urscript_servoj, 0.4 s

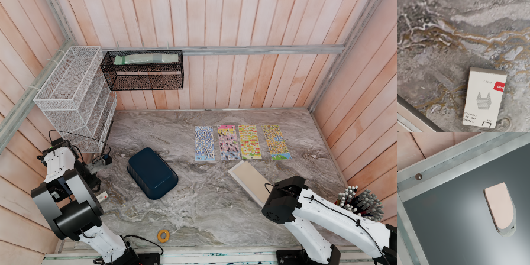R joints -125 40 44 -61 -6 -7, -93 -468 169, -22 -49 -84, -90 43 -2, 55. L joints 36 100 74 -62 4 80, 267 482 93, 6 -3 -100, -70 -72 -2, 59. Camera -108 68 874, 63 -1 -78, -2 -100 -1
servoj([-2.1791, 0.7024, 0.7637, -1.0733, -0.1024, -0.1247]) # right
rq_move(100) # right
servoj([0.6231, 1.7449, 1.2976, -1.0895, 0.0719, 1.3937]) # left
rq_move(90) # left

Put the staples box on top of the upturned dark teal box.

servoj([-2.2133, 0.6624, 0.6924, -0.9757, -0.0527, -0.0994]) # right
rq_move(99) # right
servoj([0.6399, 1.7602, 1.2820, -1.1260, 0.0654, 1.4460]) # left
rq_move(92) # left
